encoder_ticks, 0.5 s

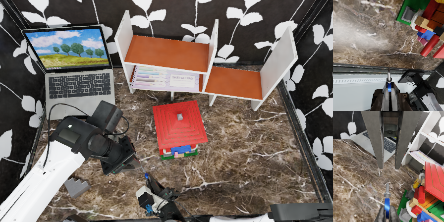R joints 90 98 39 43 58 -9, 147 85 162, 86 50 -15, 51 -77 38, 5. L joints -27 78 72 -77 27 -56, 186 128 203, -8 -47 -88, 49 -79 38, 19. Camera 22 40 818, 49 -2 -87, -3 -100 1
3067,3158,2486,2540,2709,1944,5,1744,2932,2872,1176,2354,1407,19

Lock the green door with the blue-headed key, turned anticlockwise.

3062,3010,2439,2057,2845,2547,0,1678,2882,2830,1170,2228,1550,19
